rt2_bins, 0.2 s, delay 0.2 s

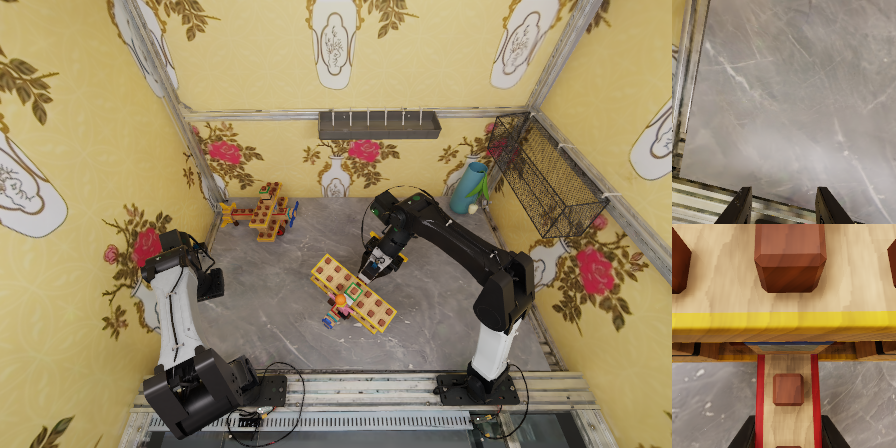R 248 -18 212, -26 49 -83, 59 76 27, 31. L 207 403 191, 25 7 -97, 26 -97 0, 37. Camera -141 58 882, 65 1 -76, 0 -100 -2

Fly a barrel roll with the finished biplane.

0 123 115 113 112 143 122 255 128 128 128 128 128 128 150
